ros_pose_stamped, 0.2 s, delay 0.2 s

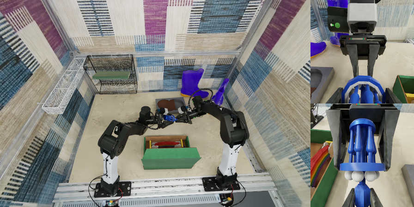R 364 -94 122, -9 92 -39, 99 11 1, 19. L 360 -51 146, 10 -99 -11, -99 -10 -2, 55. Camera -104 67 878, 63 -2 -77, -4 -100 -1
right_pose: {position: {x: 0.3643, y: -0.0938, z: 0.1223}, orientation: {x: -0.555, y: -0.622, z: -0.373, w: 0.407}}
right_gripper: {position: 0.0189}
left_pose: {position: {x: 0.3596, y: -0.0512, z: 0.1461}, orientation: {x: 0.549, y: -0.504, z: 0.498, w: 0.443}}
left_gripper: {position: 0.0554}

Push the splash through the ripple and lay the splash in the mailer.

right_pose: {position: {x: 0.3704, y: -0.1040, z: 0.1118}, orientation: {x: -0.573, y: -0.620, z: -0.363, w: 0.394}}
right_gripper: {position: 0.0004}
left_pose: {position: {x: 0.3650, y: -0.0563, z: 0.1406}, orientation: {x: 0.552, y: -0.499, z: 0.504, w: 0.438}}
left_gripper: {position: 0.0303}
